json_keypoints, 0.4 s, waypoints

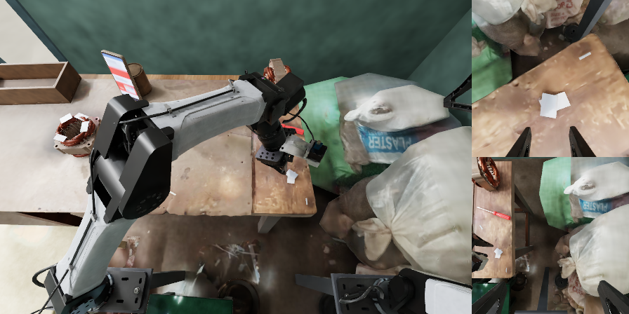R 276 -353 303, 47 0 -88, -1 -100 -1, 94. L 293 -114 37, -24 -43 -87, -87 50 -1, 40. Camera 53 6 543, 46 2 -89, 2 -100 -1
{"right": {"points": [219.6, -352.7, 408.9, 276.2, -295.3, 303.2, 275.5, -409.7, 302.6]}, "left": {"points": [321.2, -62.2, 141.1, 266.7, -99.1, 36.4, 318.7, -128.8, 36.9]}}

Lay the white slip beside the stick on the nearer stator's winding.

{"right": {"points": [219.4, -352.7, 409.0, 276.1, -295.2, 303.3, 275.4, -409.8, 302.7]}, "left": {"points": [323.0, -80.0, 130.3, 263.3, -114.0, 27.3, 313.8, -148.6, 27.6]}}
